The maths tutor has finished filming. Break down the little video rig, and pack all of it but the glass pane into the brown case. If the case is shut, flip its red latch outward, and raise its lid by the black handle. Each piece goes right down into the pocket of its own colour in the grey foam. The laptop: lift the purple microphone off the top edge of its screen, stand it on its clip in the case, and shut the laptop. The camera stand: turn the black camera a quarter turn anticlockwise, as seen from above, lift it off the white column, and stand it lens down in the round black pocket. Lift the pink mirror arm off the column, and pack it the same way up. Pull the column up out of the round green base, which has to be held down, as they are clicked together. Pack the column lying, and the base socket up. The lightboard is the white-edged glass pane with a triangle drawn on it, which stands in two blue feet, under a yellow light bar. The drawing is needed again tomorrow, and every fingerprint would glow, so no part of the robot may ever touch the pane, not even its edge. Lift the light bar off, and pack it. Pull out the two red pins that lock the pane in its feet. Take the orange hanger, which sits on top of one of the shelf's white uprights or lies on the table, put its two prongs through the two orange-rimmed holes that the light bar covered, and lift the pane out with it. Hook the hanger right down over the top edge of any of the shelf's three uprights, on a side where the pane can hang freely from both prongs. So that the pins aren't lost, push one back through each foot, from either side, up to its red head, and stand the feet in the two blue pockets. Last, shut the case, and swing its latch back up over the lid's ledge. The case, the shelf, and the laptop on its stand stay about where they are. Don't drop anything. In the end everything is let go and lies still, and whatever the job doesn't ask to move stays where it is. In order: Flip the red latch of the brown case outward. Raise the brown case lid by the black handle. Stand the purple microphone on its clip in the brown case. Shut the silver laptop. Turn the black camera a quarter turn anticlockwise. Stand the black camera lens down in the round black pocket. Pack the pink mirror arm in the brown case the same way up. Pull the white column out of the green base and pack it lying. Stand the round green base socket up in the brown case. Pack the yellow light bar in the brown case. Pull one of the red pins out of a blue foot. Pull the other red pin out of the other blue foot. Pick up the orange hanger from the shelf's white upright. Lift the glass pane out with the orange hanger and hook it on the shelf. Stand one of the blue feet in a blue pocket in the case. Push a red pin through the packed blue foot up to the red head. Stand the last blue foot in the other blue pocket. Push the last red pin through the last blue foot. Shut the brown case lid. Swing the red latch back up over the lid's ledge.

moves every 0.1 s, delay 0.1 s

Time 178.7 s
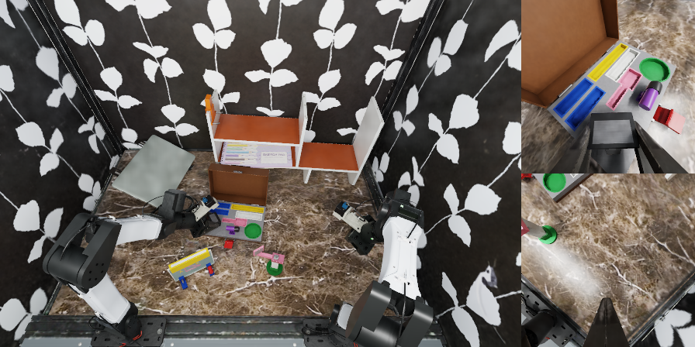C550 R568684343471591528571501570000 L461709374568561540551499414050

L505485505512502486490
L505485505512502486490
L503489504509502489490
L503492503507502492490
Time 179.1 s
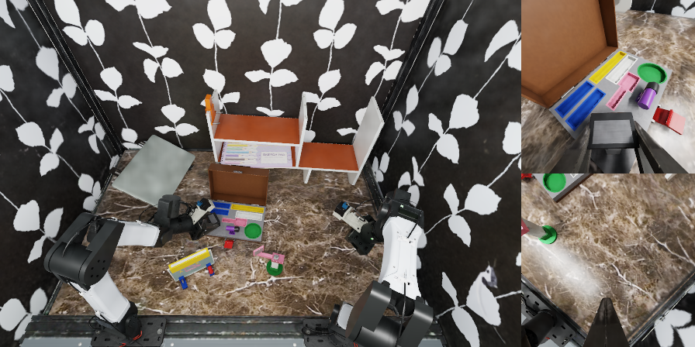C550 R568684343471591528571501570000 L460709373574551544551500414050

L502494502505501494490
L501497501504501496490
L500499500502500497490
L500502499501501497490
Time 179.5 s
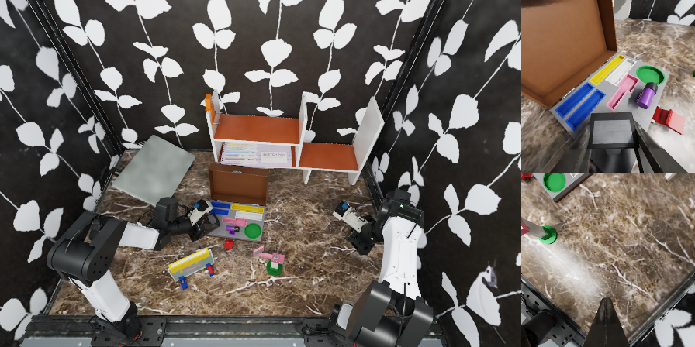C550 R568684343471591528571501570000 L460709373576547545551500414050

L500503498
L500503498
L500503498
L500503498
